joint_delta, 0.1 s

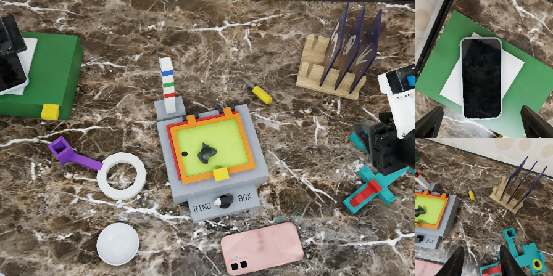R joints -5 57 56 -43 -20 -20, 294 -276 237, 70 28 -66, 38 -92 1, 43. L joints 9 118 107 -58 -6 -17, 474 391 141, 33 15 -93, 44 -90 1, 93. Camera -3 7 850, 40 -3 -92, 0 -100 4

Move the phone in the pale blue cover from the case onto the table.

R500500500500500500501 L500505511498489497501
